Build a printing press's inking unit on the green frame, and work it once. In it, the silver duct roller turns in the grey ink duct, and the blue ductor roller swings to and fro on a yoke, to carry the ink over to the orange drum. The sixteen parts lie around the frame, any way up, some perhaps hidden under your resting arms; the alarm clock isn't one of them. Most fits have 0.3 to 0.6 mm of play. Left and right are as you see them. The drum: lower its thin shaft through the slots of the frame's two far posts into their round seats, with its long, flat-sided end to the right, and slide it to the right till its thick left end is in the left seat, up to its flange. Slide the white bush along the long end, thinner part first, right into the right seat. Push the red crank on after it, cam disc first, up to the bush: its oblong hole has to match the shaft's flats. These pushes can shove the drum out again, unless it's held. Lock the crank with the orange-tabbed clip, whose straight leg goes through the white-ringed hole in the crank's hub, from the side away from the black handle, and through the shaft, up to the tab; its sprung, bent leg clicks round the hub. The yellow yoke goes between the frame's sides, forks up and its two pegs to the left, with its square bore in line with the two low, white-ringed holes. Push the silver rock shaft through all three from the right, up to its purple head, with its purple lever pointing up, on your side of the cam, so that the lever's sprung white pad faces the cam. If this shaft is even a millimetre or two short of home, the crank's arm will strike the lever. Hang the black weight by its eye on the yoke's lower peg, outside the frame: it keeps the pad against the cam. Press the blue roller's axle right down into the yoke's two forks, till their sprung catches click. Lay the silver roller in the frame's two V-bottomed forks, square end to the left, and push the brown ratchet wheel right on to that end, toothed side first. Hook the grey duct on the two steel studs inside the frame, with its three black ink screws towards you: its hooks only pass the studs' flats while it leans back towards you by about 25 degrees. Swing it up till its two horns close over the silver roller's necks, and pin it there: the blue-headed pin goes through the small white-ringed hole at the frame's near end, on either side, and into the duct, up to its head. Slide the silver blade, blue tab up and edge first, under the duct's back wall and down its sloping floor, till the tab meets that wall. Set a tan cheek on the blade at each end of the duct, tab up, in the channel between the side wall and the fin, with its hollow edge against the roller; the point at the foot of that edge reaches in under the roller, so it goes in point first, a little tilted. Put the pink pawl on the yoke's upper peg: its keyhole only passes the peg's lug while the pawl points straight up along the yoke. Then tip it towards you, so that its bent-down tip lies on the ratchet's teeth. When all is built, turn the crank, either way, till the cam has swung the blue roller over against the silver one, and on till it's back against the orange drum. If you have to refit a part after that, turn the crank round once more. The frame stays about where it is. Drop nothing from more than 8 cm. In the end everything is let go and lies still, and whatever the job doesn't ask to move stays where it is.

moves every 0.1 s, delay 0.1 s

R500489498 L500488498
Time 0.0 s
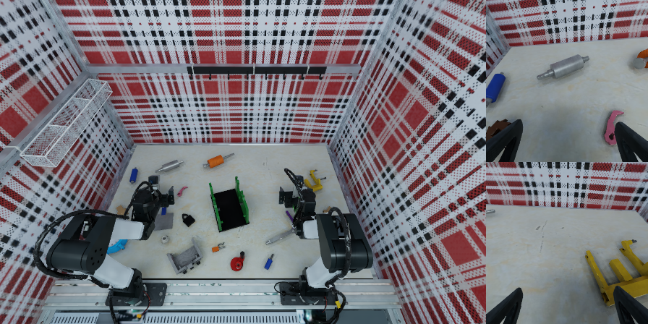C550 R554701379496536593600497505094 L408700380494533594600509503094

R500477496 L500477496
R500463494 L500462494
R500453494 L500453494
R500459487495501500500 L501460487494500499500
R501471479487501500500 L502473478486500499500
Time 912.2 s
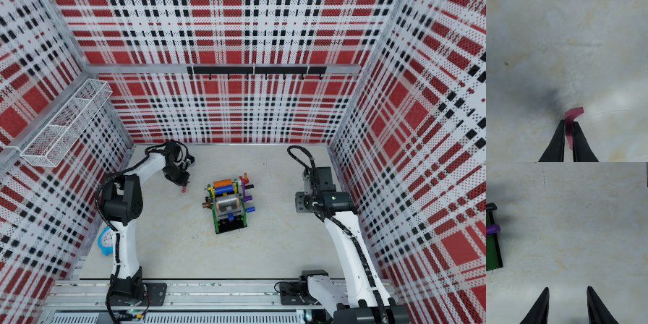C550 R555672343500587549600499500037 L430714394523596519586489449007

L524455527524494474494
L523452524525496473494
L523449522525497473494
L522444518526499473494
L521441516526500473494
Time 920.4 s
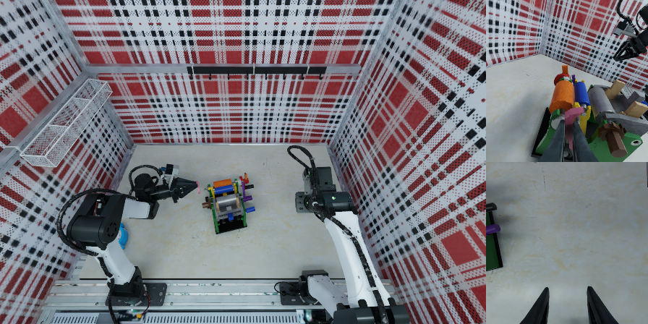C550 R555672343500587549600499500037 L453679369596500527526471408007

L507496502501503499494
L508496503
L506496503
L504496503
L502496503
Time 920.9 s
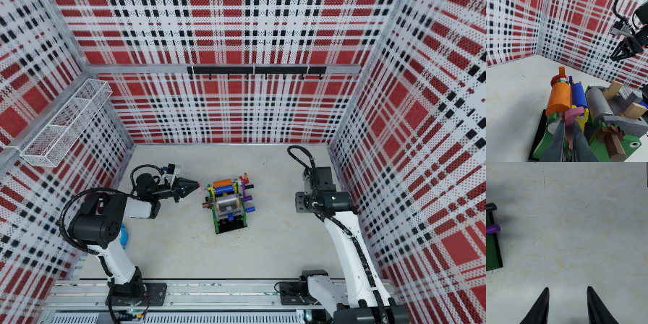C550 R555672343500587549600499500037 L454679369597500525524470407007

L502496504
L502496504
L502496504
L502496504
L502496503
L502497502
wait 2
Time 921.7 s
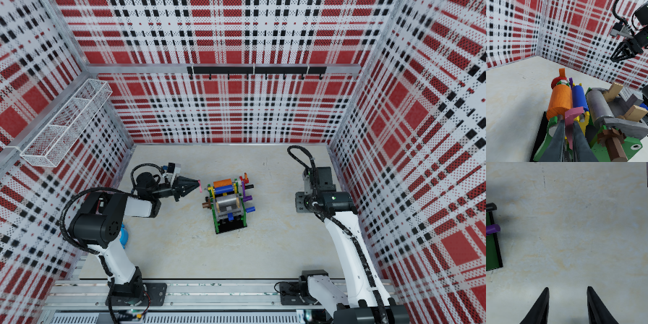C550 R555672343500587549600499500037 L455678370597499524523471407007

L503500502
L506500502
L507500503
L506500503
L505500503
L505500504
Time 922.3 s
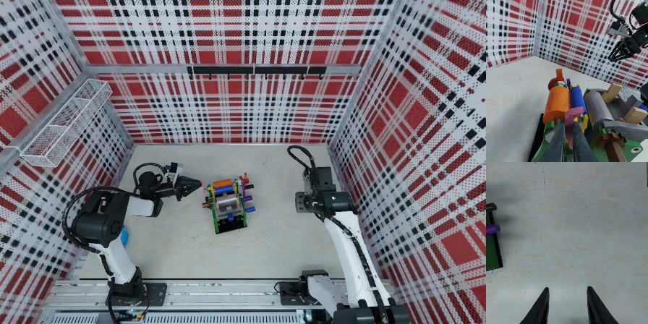C550 R555672343500587549600499500037 L457678369598499522521471407007

L506500504
L507500505
L507500505
L507500504
L500500500500500500494
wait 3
L503502500502499501494
L506503500505499502494
L504503502506497503494
L503503505507495503494
L501498507505495502494
L498494507504495500494
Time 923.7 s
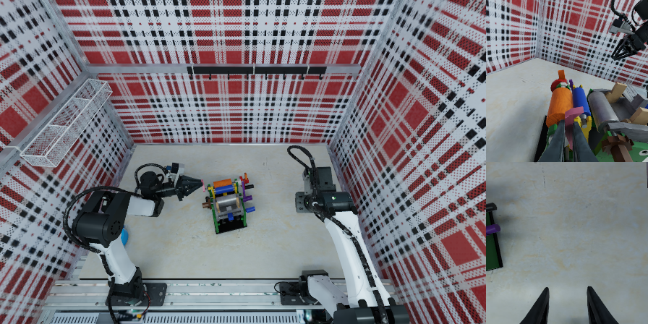C550 R555672343500587549600499500038 L458678370597499523523477405007

L500493504500497499494
L502492501496500498494
L503497497491503498494
L504502493487505498494
L503506495486504498494
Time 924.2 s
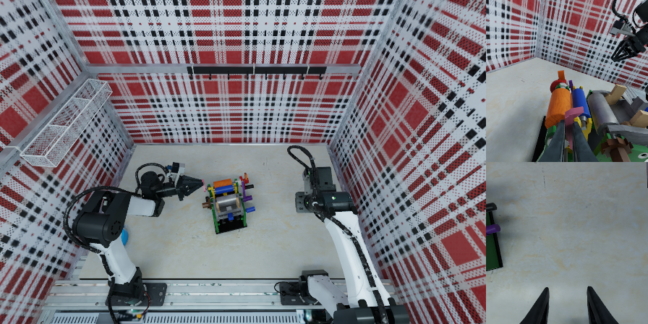C550 R555672343500587549600499500038 L459678370597499524522472407007

L502509496486503499494
L501510496489503499494
L500507498493501500494
L499506500497500500494
L498504502499498501494
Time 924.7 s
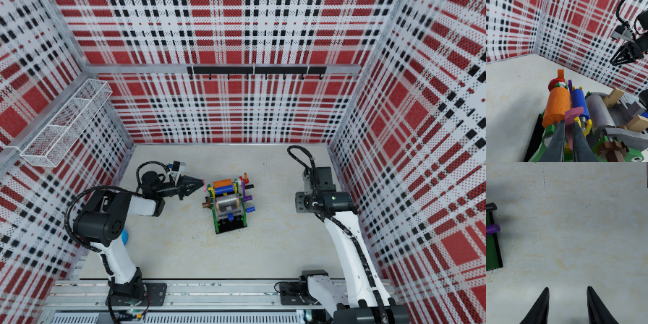C550 R555672343500587549600499500038 L459679371597499524522465409007

L497504503
L498501500503499501494
L499498498508500502494
L499498498507500502494
L499499498506500502494
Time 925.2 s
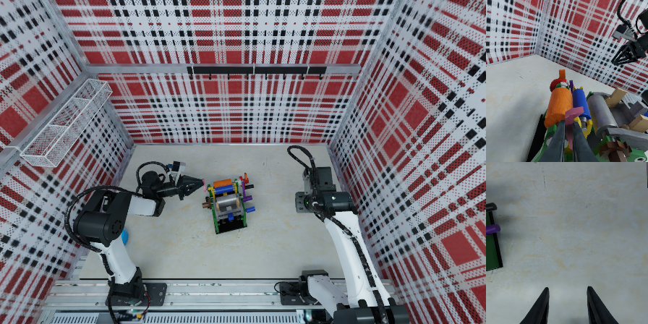C550 R555672343500587549600499500038 L459679371597499524523468408007

L499499498503500501494
L499499498
hold
hold
hold
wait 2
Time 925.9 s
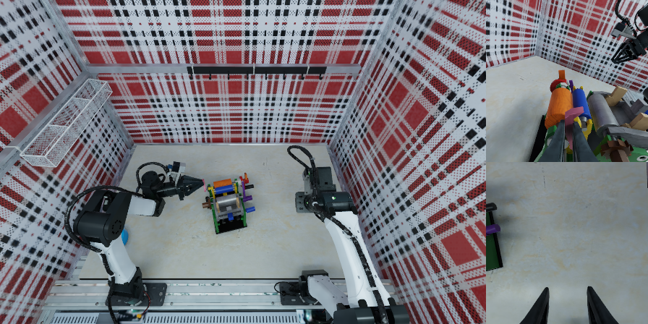C550 R555672343500587549600499500038 L459678371597499524523470407007

hold
hold
L500500500
L502500500
L503500501
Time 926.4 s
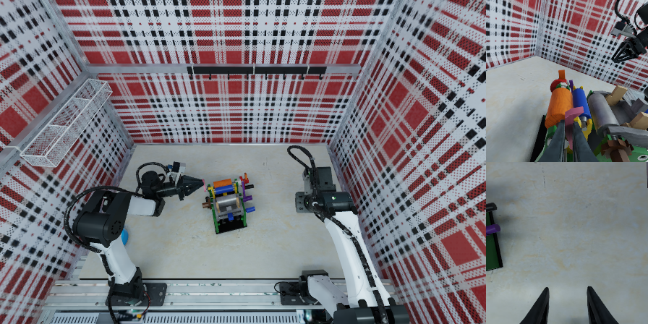C550 R555672343500587549600499500038 L459678371597500524523471407007

L504500501
L505500501
L506500501
L506500501
L505500501
L504500501
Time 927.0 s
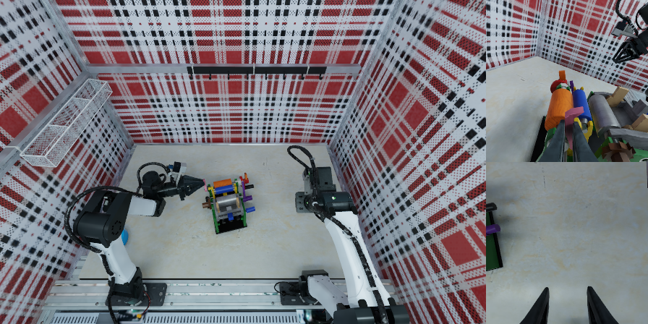C550 R555672343500587549600499500038 L460678371597500525524471407007

L503500501
L503500501
L502500501
hold
hold
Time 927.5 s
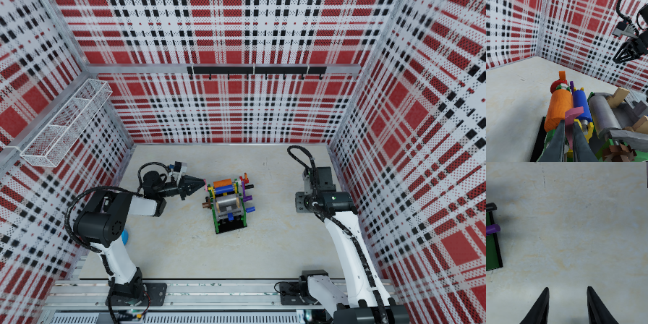C550 R555672343500587549600499500038 L460678371597500525524471407007

L502500501
L503500501
L504500501
L504500502
L502500502
hold
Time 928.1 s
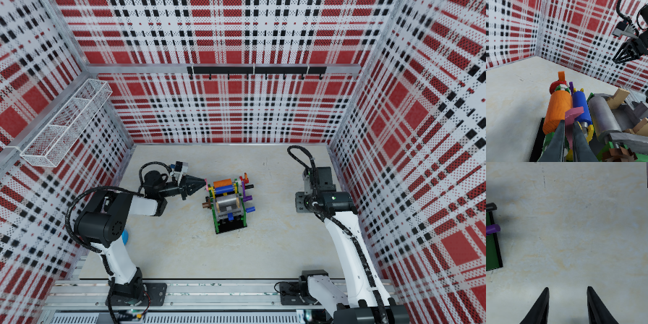C550 R555672343500587549600499500038 L461678371597500524523471407007

hold
hold
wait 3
L501499499509500502494
L501498496517500504494
L501497494523500505494
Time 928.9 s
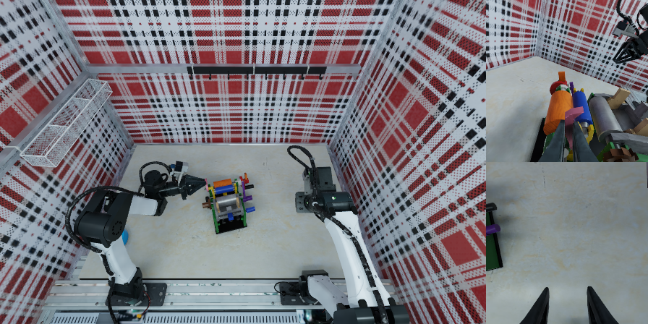C550 R555672343500587549600499500038 L461678371597500524523475406007

L501497491527500506494
L501497491529499507494
L501498490530498507494
L501498490530498507494
L501499490530497507494
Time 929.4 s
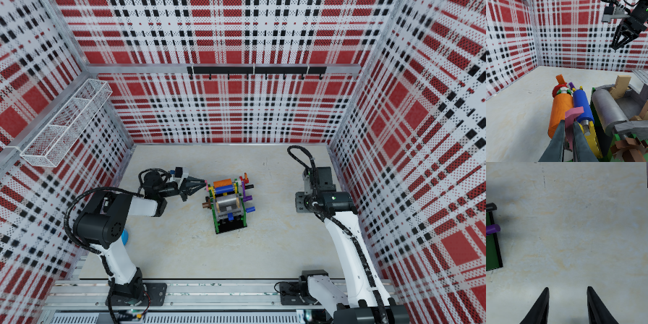C550 R555672343500587549600499500038 L462677369598499522522508403007

L501499490530497508494
L501499490530497508494
L501500490530497508494
L501501490529497507494
L501501490529497507494
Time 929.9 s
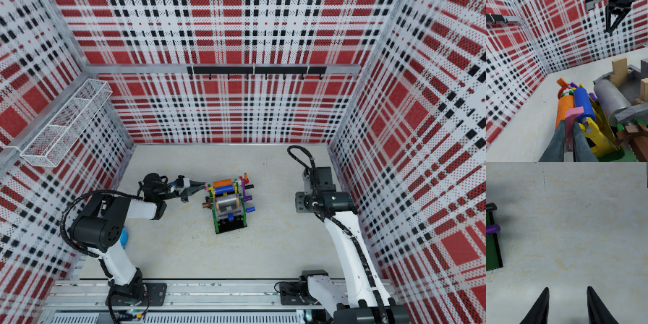C550 R555672343500587549600499500038 L463677366598499522520543412007

L501502490530498507494
L501502490530498507494
L501503490530498507494
L501503491529497507494
L501504491529497507494
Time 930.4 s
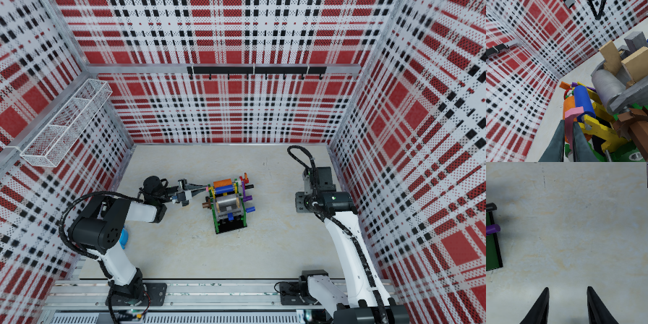C550 R555672343500587549600499500038 L463678363598499522516572433007

L501504492529497507494
L501504492529497508494
L501505492529497508494
L501506493529497507494
L501506493529498507494
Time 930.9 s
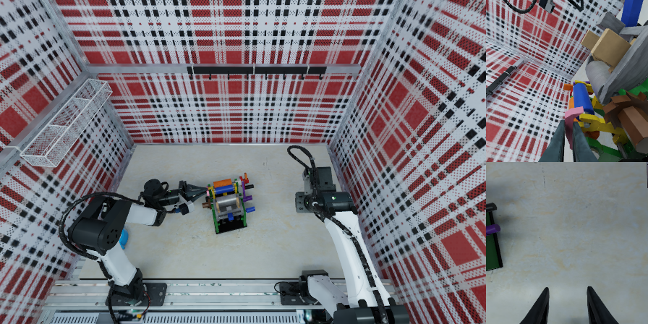C550 R555672343500587549600499500038 L464680361597499522510592462007

L501506493529498507494
L500504495521498505494
L500503496514498503494
L500501497508499501494
L499501497505499501494
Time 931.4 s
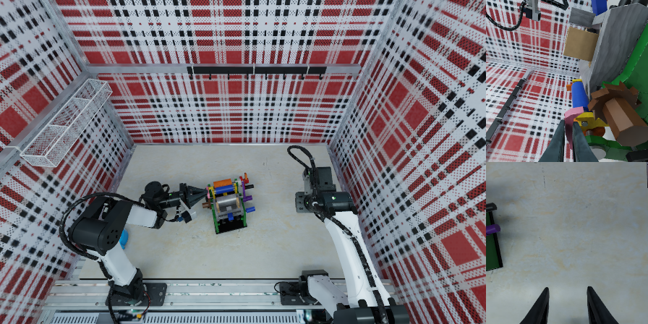C550 R555672343500587549600499500038 L464681360597500523504598482007

L499500497504499500494
L499500497503499500494
L499500498
L499500498
L499500498
L499500498
L499500498
L499500498
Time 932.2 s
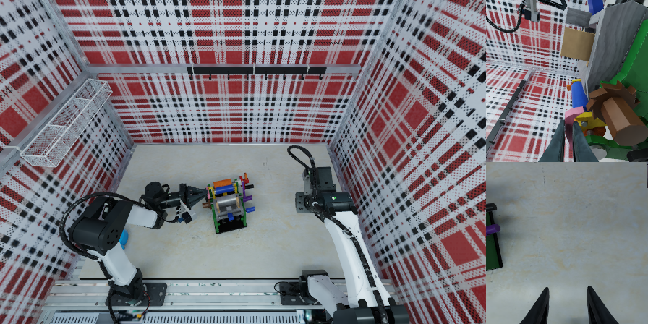C550 R555672343500587549600499500038 L464682359597500523504599485007

L499500498
hold
hold
hold
hold
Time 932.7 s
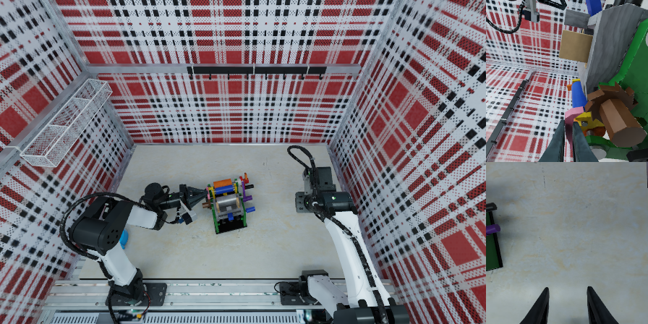C550 R555672343500587549600499500038 L464682359597499524504599486007

L499500500500500500516
L499499500500500500516
L499500500500500500513
L499502500
L499503500497500500500
L499504500496500501500
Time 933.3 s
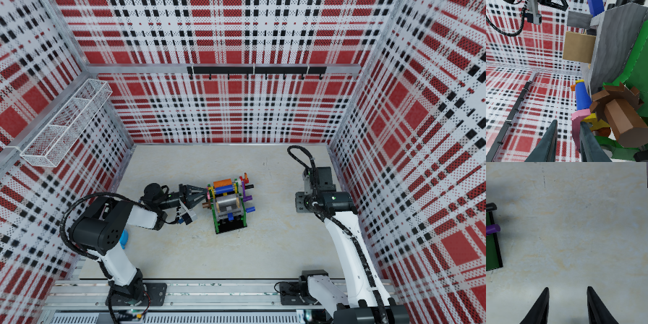C550 R555672343500587549600499500038 L464680359597497524505599490022

L499505500495500501500
L499506500495500501500
L499506500494500501500
L499506500494500501500
L499506500494500501500
L499506500494500501500
L499506500495500501500
L500505500495500501500
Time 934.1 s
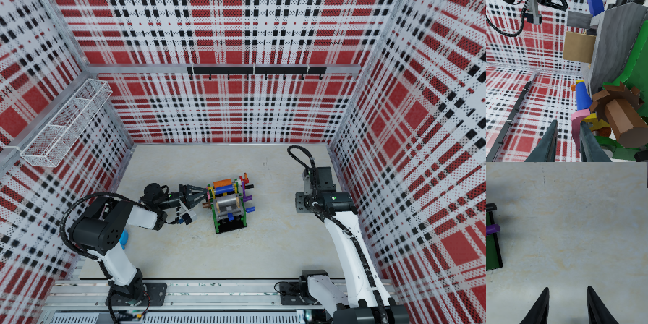C550 R555672343500587549600499500038 L464681359597498524505599489022

L499503500496500500500
L499502500
hold
hold
R494502506502493501500 L488502497
R488505511504486501500 L477502495
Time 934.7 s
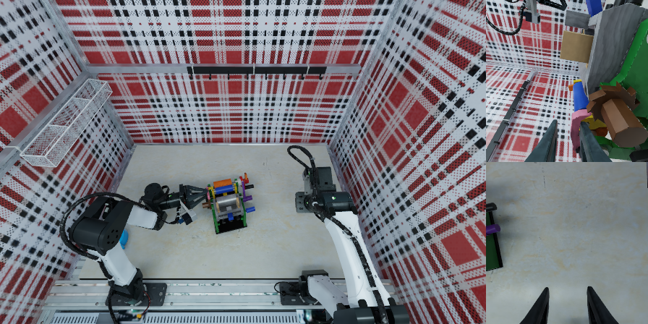C550 R555672343500587549600499501038 L464681359597499524505599487022

R484508516505479502500 L473502493
R481510518506475502500 L475497492
R479509520507473502500 L480492490499499499500
R477507521508471502500 L481489489496496498500
R476506521508471503500 L482486490490491496500
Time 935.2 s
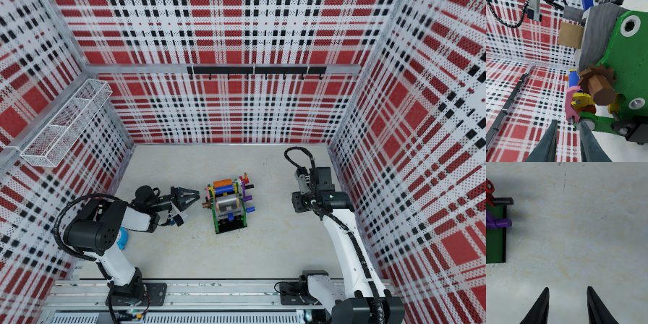C550 R549676349486585551597500526038 L454682357596499528506598483022

R476506521508471503500 L484486493486487494500
R476507520508470503500 L484488497481483493500
R475507519509470503500 L483490501479481493500
R476506518509470504500 L481492504478479493500
R475506517509470504500 L480495504476478493500
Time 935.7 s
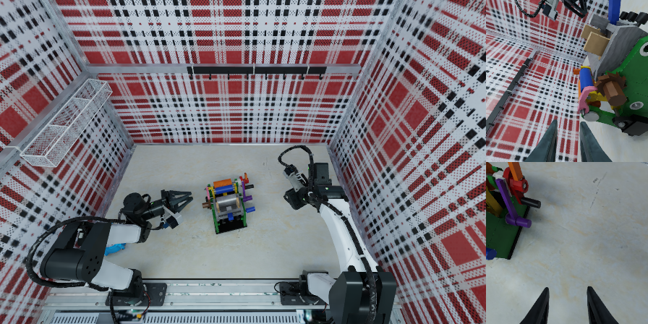C550 R543680356467581549583500556038 L449675353590498543516594470022

R476505517509470504500 L479500504475478492500
R475503518509470504500 L479504504474478492500
R476500519510471505500 L479507504473478492500
R476497520511471505500 L479509504472477492500
R476497518511471505500 L479509502473478493500
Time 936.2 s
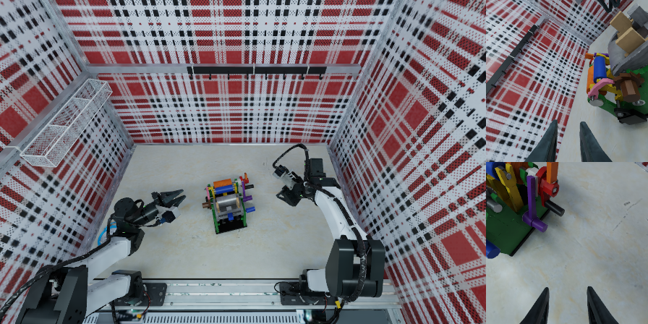C550 R536685363450577539561498580038 L442670353577503564533584456022

R476498517511470505500 L480511502472478493500
R475499515510470506500 L480511502473478493500
R475501513509470506500 L480506502474478493500
R475502510507470506500 L479502502476478493500
R474503508506470506500 L478501501477478493500
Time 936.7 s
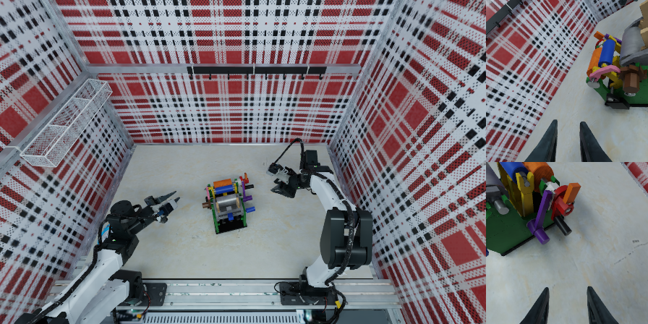C550 R530687372437572530533490594038 L436671352560518578552566445022

R473504506505470506500 L479501499477478493500
R472505503505470506500 L479502498477478493500
R473505501504470506500 L479500497478478493500
R474505501503470506500 L478499497479477493500
R474505500502471506500 L478499496479477493500
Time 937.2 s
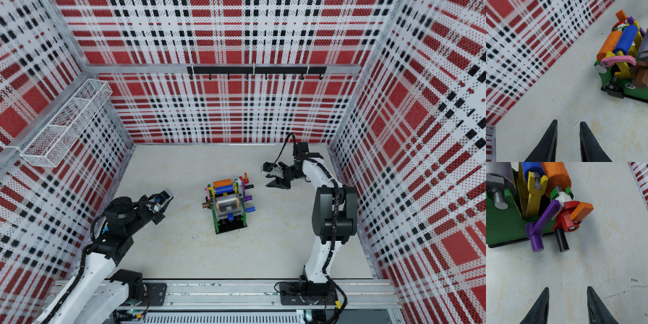C550 R524690380429569514500480598038 L430671351542536583570546445022

R475506498501472506500 L478497495480477493500
R481504490498479505500 L478497495480478493500
R486501485496487505500 L478497494481478493500
R491499482494493505500 L479500494480478494500
R492497485494496505500 L480501493480478494500
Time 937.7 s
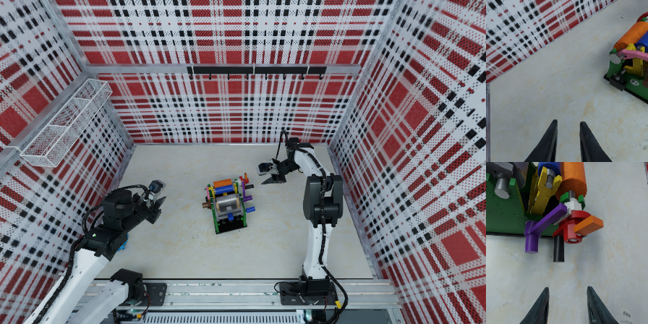C550 R519692383427568502478474594038 L424670349525553581586527456022

R492498488494497505500 L480500493481479494500
R492498489494498504500 L480500492481479493500
R492498489494498504500 L480501492481479493500
R492498490494498504500 L480501492481478494500
R492498490494498504500 L484501493487484496500
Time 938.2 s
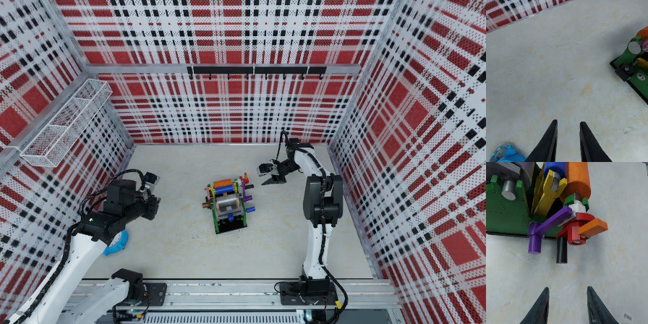C550 R519692382427568501477474594038 L418672348511572568596511472022

R492498490494498504500 L485500493489485496500
R492498490494498504500 L486499493490486497500
R492498490494498504500 L486497495489486497500
R492498490494499504500 L487497496490486497500
R492498491494499504500 L486498495490486497500
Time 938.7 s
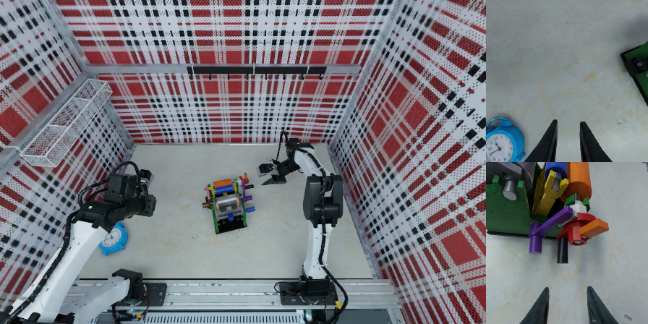C550 R519692382427568501477474594038 L415673346505581558599503487022

R492498491494499504500 L486499495489486497500
R492498491494498504500 L489497496492490498500
R492498491494498504500 L492496497496494499500
R492498491494499504500 L496496497499497500500
R492499490494499504500 L497495499
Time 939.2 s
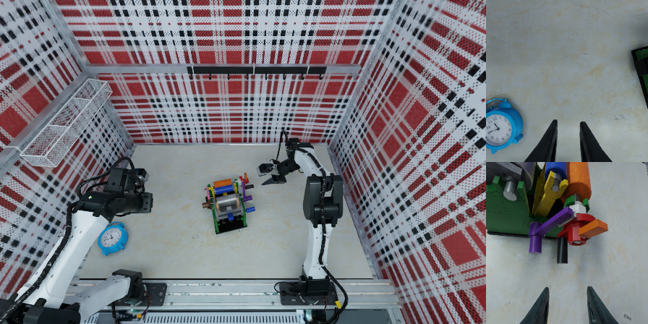C550 R519692382427568501477474594038 L412674345501587549600500498022

R492499490494499504500 L497494500
R492499490494499504500 L497493500
R492499490494499504500 L497493501
R492499490494499504500 L497493501
R492499490494498504500 L497493501
R492499490494499504500 L497493501
R493499491494499504500 L497493501
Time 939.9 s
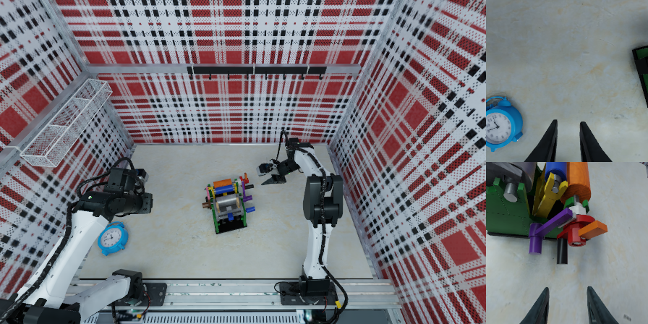C550 R519692382426567500477474594038 L412674344501587549600500498022

R494500492494499503500 L497493501
R495500492494499503500 L497493501
R495500492495499503500 L498493501
R495500493495499503500 L498495501
R495501493495499503500 L499497500
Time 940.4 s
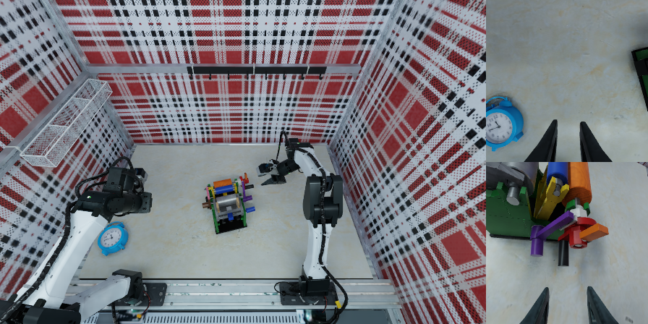C550 R519691381426567500477475594038 L411673345501587550600500499022

R495501493495499503500 L499498500
R495501493495499503500 L499498500
R495501493495499503500 L499498500
R495501493495499503500 L499498500
R496501494496499502500 L499498500
R497501496497499501500 L499498500
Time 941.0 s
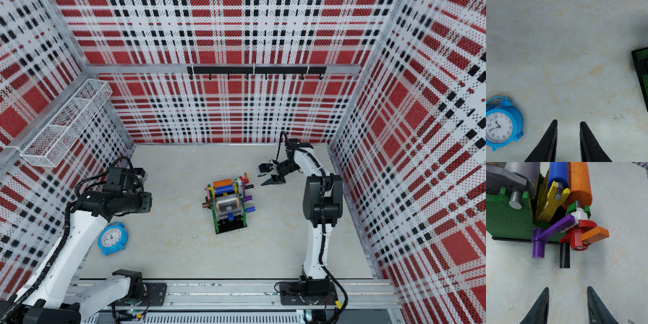C550 R518691380425566498477477595038 L411673345501587550600500499022

R498500498 L499498500
L499498500
hold
hold
hold
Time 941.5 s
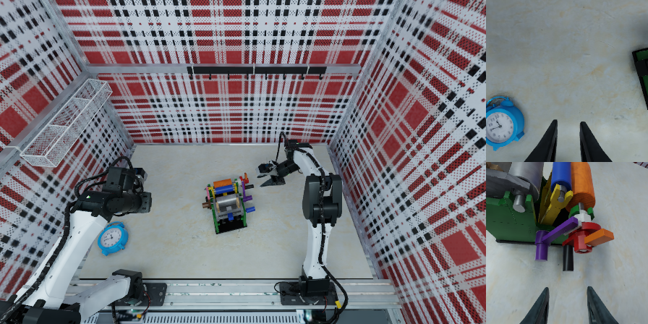C550 R517692380424565496477478595038 L411673345500587550600500499022

hold
hold
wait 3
R500493489505502498500
R499485478510504496500
R499478467516506494500
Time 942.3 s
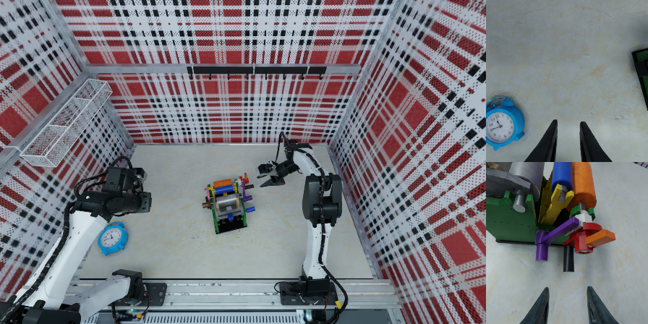C550 R517693376425565496477480595038 L411672345500586550600500499022

R500467468524508492500
R502470481524508492500
R504479483523510491500
R505488482523511490500
R506495484518511491500
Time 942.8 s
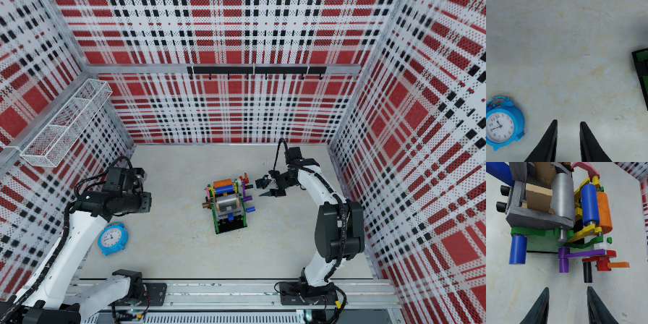C550 R515684360430570514479461590038 L411672345500586550600500499022

R505489483521511491500
R505487484524513491500
R506492486520512492500
R507491486521513492500
R508491489522514493500
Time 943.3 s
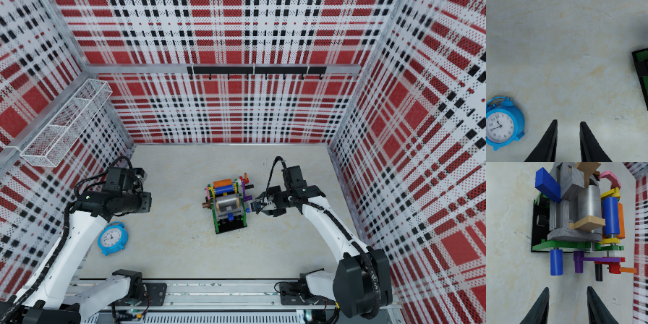C550 R514681346437571532480445581038 L411672345500586550600500499022

R508497492518512494500
R508497494518513495500
R507498500518513495500
R505503496517513495500
R506499499517513497500
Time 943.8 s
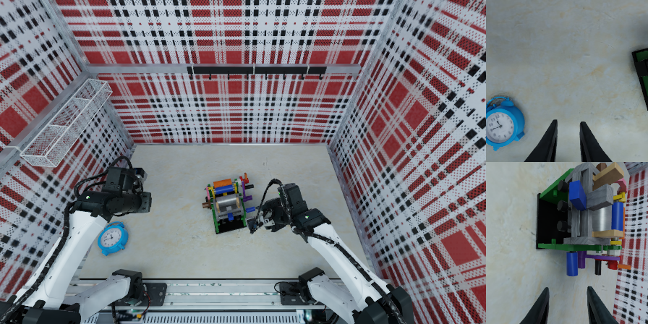C550 R513684336445570545477436573038 L411672345500586550600500499022

R508494508515513499500
R506494516512512501500
R504494521509510502500
R501497521508508502500
R499498519508507502500
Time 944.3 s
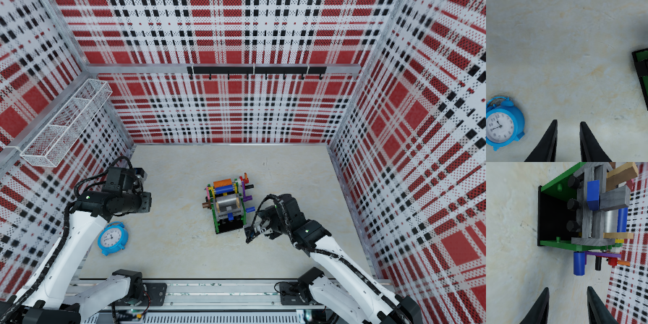C550 R513686335449569552478432570038 L411672345500586550600500499022

R499497518508507502500
R498496517508506503500
R499494517508506503500
R501493515508506503500
R502492513508506503500
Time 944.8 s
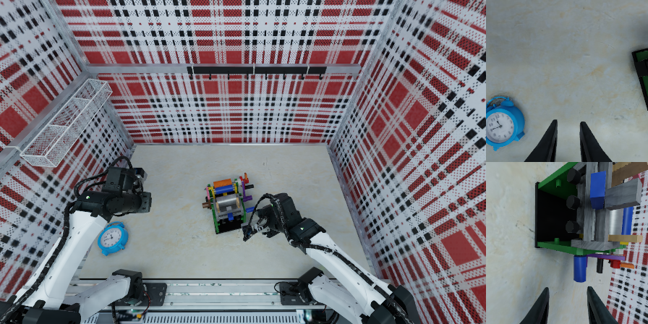C550 R512688338450569552478432570038 L411672345500586550600500499022

R503492512507506503500
R503492511507506503500
R503492511507506503500
R503492511507506503500
R503492511507506503500
R503492511507506502500
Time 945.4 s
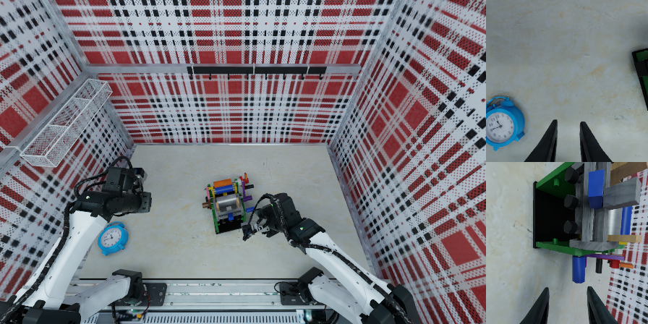C550 R512688338450568553479431569038 L411672345500586550600500499022

R503492510507506502500
R503492510507505502500
R503492511507505503500
R504492511506506503500
R504492511506506503500
R504492511506506503500
R504492511506505503500
R503492510506505503500
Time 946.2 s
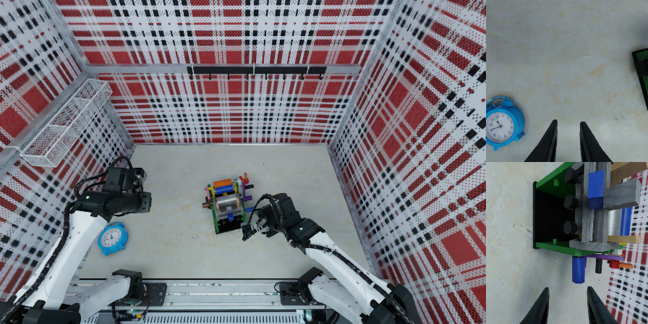C550 R511688338450568553479431569038 L411672345500586550600500499022

R503492509506505502500
R503492509506505502500
R503492509506505502500
R503492509506504502500
R503492508506504502500
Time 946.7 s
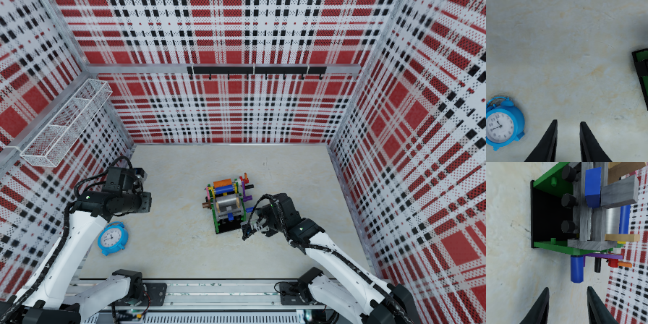C550 R512688339450568554480430569038 L411672345500586550600500499022

R503493508505504502500
R503493508505504502500
R503493508505504502500
R503493508505504502500
R498499514505504502500
R493505517505504502500
R492508517504503501500
R492508516503502501500
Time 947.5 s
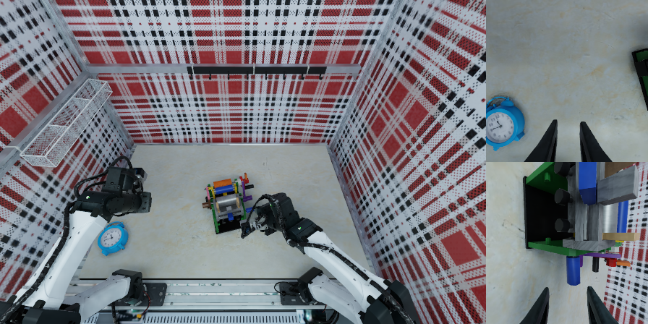C550 R511690342452567556482429568038 L411672345500586550600500499022

R491504514504501502500
R490502513504501502500
R491503510503501502500
R492502509503501501500
R494502509503501501500
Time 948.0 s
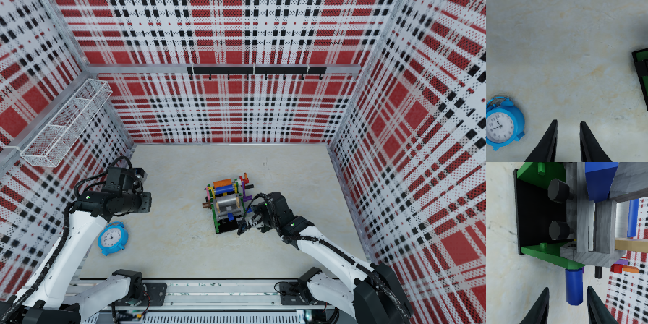C550 R508693345452566558482428568038 L411672345500586550600500499022

R494503509
R494503508
R495502506
R497500504
R498499503
